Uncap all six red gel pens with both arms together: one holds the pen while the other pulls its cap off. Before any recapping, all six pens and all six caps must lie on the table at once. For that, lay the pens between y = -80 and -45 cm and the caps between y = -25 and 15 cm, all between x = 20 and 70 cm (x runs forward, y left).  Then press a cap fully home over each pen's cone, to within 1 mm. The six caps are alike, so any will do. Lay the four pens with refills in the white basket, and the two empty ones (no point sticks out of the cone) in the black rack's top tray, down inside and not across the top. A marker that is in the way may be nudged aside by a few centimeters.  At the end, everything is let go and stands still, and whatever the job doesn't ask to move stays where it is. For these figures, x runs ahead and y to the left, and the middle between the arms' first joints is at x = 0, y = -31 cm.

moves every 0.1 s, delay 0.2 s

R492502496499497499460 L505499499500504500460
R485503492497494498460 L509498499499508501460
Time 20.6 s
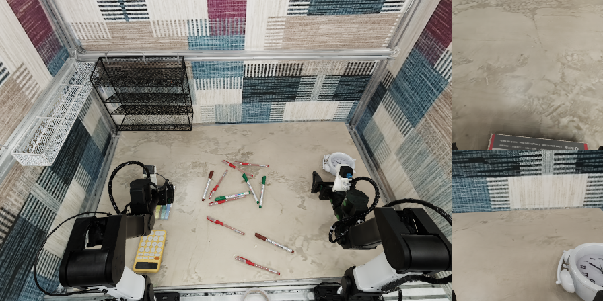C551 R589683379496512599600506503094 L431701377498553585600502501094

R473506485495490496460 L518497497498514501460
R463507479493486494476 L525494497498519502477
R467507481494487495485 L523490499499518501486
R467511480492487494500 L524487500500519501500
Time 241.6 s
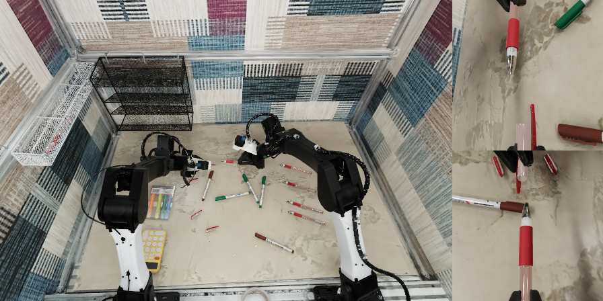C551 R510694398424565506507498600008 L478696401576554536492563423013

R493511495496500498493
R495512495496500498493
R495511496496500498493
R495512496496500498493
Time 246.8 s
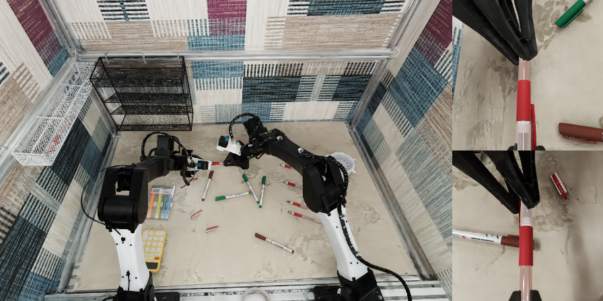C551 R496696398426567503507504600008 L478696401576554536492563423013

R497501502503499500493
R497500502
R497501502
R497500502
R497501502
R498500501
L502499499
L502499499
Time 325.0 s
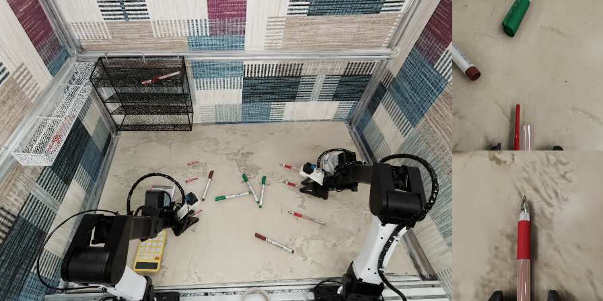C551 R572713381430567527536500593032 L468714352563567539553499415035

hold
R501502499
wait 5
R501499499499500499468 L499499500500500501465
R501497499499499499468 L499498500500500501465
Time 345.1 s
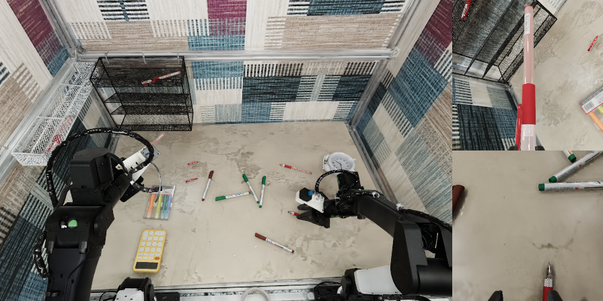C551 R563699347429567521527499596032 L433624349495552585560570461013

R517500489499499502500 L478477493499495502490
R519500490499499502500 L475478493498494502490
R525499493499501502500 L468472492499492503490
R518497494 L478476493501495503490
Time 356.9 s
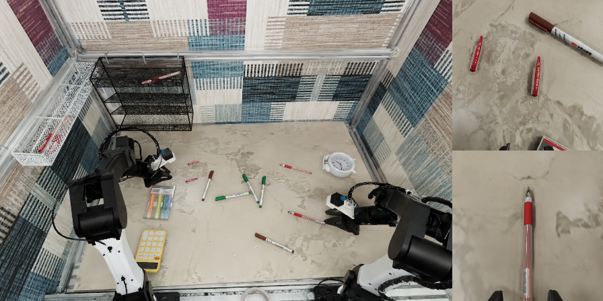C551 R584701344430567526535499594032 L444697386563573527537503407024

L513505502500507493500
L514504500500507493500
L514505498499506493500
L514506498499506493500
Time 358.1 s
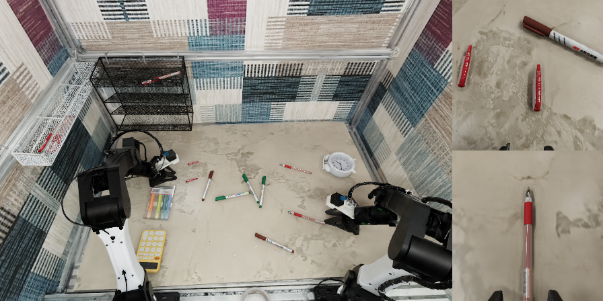C551 R584701344430567526535499594032 L447702389569569522530501404024

L504501497
L501499499
hold
hold
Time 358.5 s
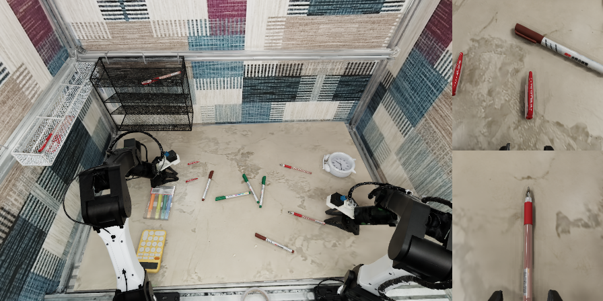C551 R584701344430567526535499594032 L449702388572567520528499404024

hold
R488507505 L511507503500500500512
R478513509 L522513505500500500512
R473516512 L529518507499500500507
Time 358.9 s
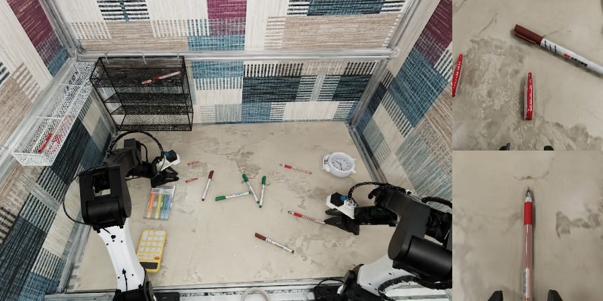C551 R584701344430567526534499594032 L449702388572567520527499404029

R482511515501503500500 L523516508
R490510517502505500500 L513517509
R493511516503505500500 L506518508500496501500
R493512513502504500500 L505520507500497502500
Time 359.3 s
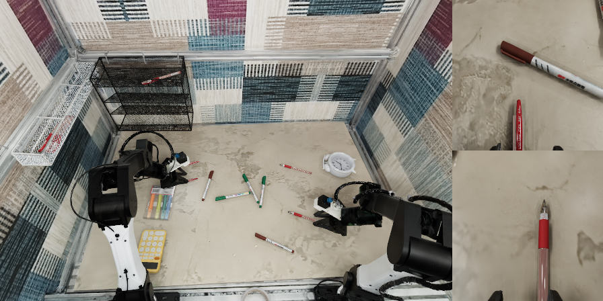C551 R575706345430568523532501595032 L459705389573566517524499403035

R494512512501503500500 L504519506499497502500
R496510511 L504516506
R499511508 L501515504500498502500
R500511505 L498515504500498502500
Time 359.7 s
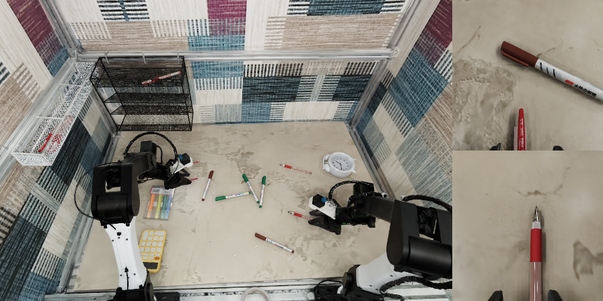C551 R572709347430567525533500594032 L461709390573566518525499403035

R501512504 L497517503499498502500
R501513504 L497518502499498502500
R501511504 L497515502499498502500
R501508503 L497512502499498502500
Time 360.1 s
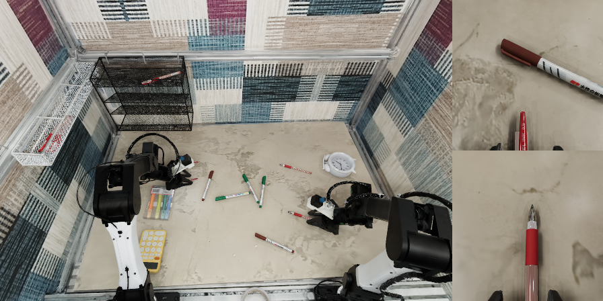C551 R572712347430567525534500594032 L461712390573566518525499403035

R501505503 L497509502500498502500
R501505502 L497508502500498502500
R501504502 L497507502499498502500
R501504501 L497507502499498502500
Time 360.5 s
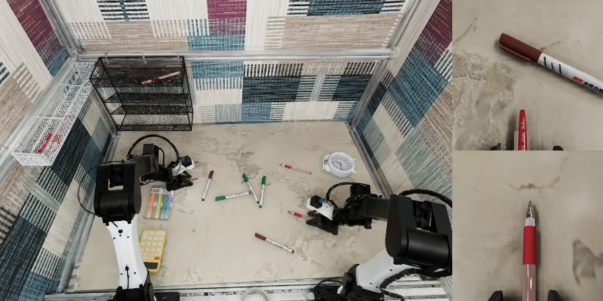C551 R572713348430567526534499594032 L461713390573566518525499403035

R501504501 L497506501499498502500
R500502501 L497505501
L498503501
L499502500
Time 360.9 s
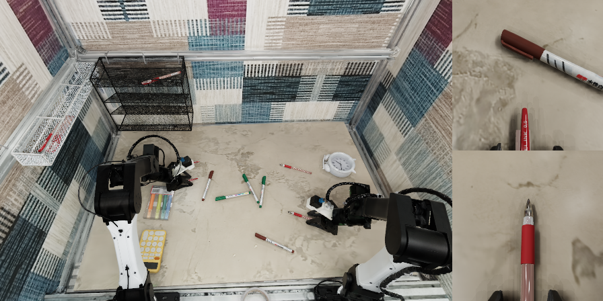C551 R572713348430567526535500594032 L461714391572566519526499403035

hold
hold
hold
hold
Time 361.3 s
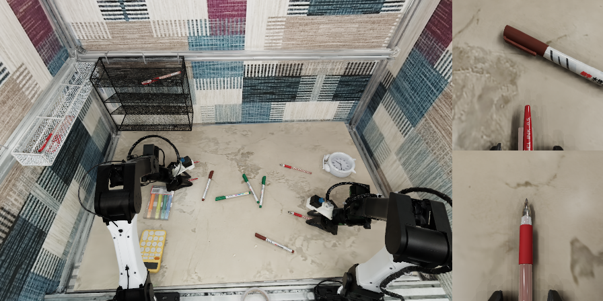C551 R572713348430567526535500594032 L460714391572567519527499404035

R500499499500500500468 L500499499500500500465
R501498500500500500468 L500496499500500500465
R501497500500500500487 L500494498499500500485
R501496500500500500493 L500492498499500500492
R501494500500500500493 L500490499499500500492
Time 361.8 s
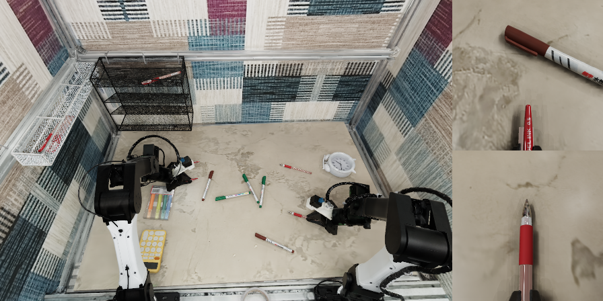C551 R572713348430567526535500594008 L460715391572567520527499404009

R501493500500500500493 L500487499500500500492
R501491501 L500486499
R501489502 L500485499
R502476503 L500470499
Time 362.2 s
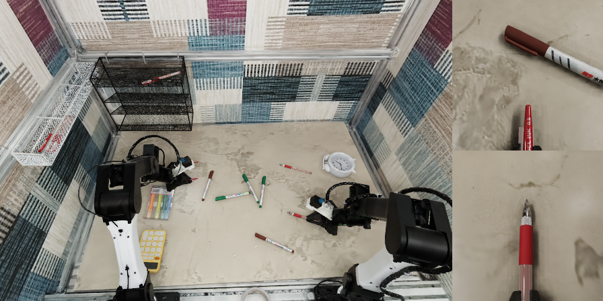C551 R572713347430567525535502594008 L460715391572567520527499404009

R502465504 L500455499
R492460505503498499493 L501442498502500501492
R481462503502497499493 L502434499506501501492
R467475498499495500493 L505447491510503501492
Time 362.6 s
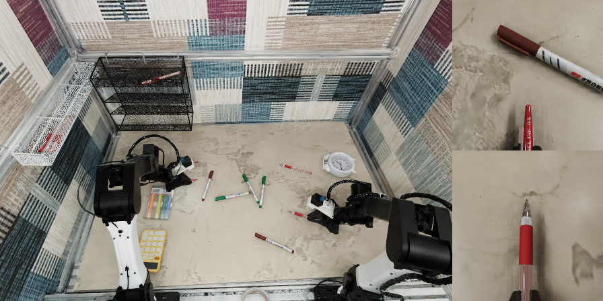C551 R572706349430567526534499594008 L460710389571568517527496404009

R461484498498495500493 L508464483512504501492
R469490501499497500493 L508480481510504501492
R469491505501498499493 L508487482512505501492
R467491508502498499493 L507485487516505502492
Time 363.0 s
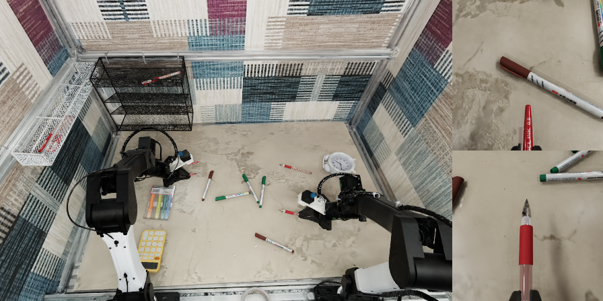C551 R559701345428567517524502597008 L462700384571568519526500403009

R469491507503498499493 L506483490517505502492
R468491509503499500493 L507480491519506502492
R466490511504499500493 L508480492520506502492
R469490512504499501493 L507483492518505502492
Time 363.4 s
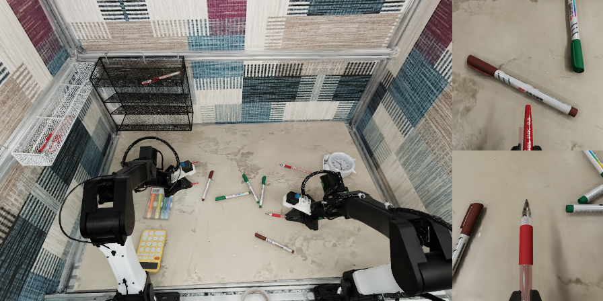C551 R548701344428568511519504598008 L464701377571567522523507403009

R466490513505498501493 L508483489519506502492
R463489516505498501493 L508483488521506502492
R465488516505498501493 L507484489520506502492
R462487516506498501493 L509483487522506502492
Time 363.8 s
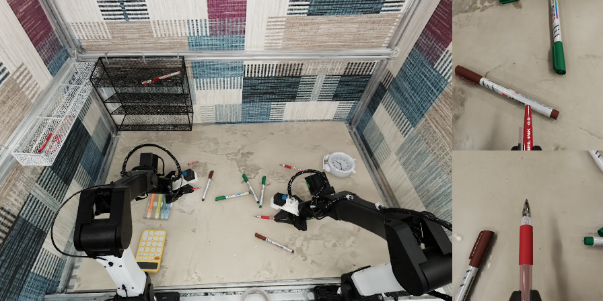C551 R537701342427569506513505599008 L466701370571566526519518403009

R460487516506498501493 L510483485524507503492
R464488515505498502493 L509484486522506502492
R462487515505498502493 L510483484524507503492
R464488516505498502493 L510483486525507503492
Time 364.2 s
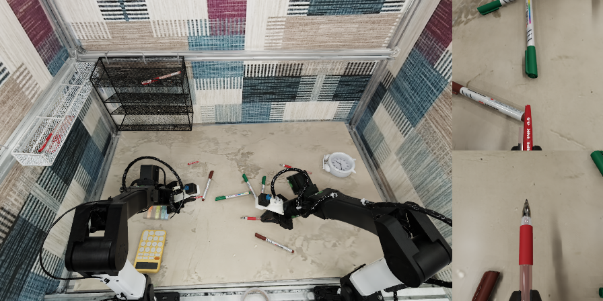C551 R525700341428569501506505600008 L469701361571564530513530406009

R462487514505497502493 L511485483524507503492
R473488514506499503493 L508483494520505502492
R478488514505500503493 L506484498519504501492
R480489513505500503493 L505484499517504501492
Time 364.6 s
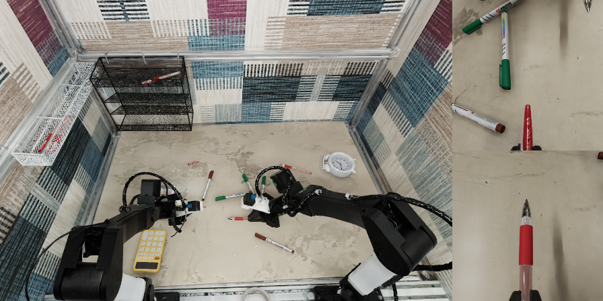C551 R516700342428569498501505600008 L472700353572560535507544410009

R478489513505499503493 L505486495516504501492
R479488512505499503493 L505485497515504501492
R482488513505499503493 L505486499514503501492
R483488513505499503493 L504487500513503501492
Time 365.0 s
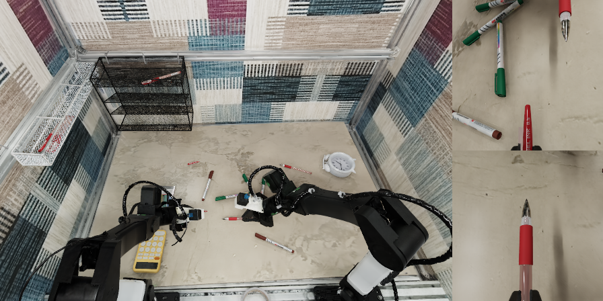C551 R511700342428569496500505600008 L473699350572558538505551414009

R484489512505500503493 L504487500513503501492
R484490511505500502493 L504487500512503501492
R485490510505500502493 L504487499512503501492
R487489512505500503493 L503487502511502501492
